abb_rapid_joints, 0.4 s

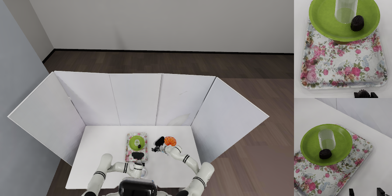R joints 38 80 -130 -88 -116 -44 183, 437 -136 138, 42 40 -82, 68 -74 -1, 46. L joints -67 -117 152 83 147 80 -277, 315 -2 67, 38 -2 -93, -3 -100 1, 25. Camera -51 -27 1339, 67 -2 -74, 0 -100 3
T_ROB_R: MoveAbsJ [37.8,80.2,-129.6,-87.6,-115.7,-44.4,183.2], vmax, fine, tool0;
T_ROB_R: g_MoveTo 46.1;
T_ROB_L: MoveAbsJ [-66.6,-117.2,151.6,82.8,147.2,79.6,-277.5], vmax, fine, tool0;
T_ROB_L: g_MoveTo 25.1;

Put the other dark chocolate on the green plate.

T_ROB_R: MoveAbsJ [37.1,79.2,-129.5,-85.3,-112.9,-43.7,179.6], vmax, fine, tool0;
T_ROB_R: g_MoveTo 46.5;
T_ROB_L: MoveAbsJ [-67.3,-108.4,149.1,89.3,141.7,77.5,-267.3], vmax, fine, tool0;
T_ROB_L: g_MoveTo 14.2;
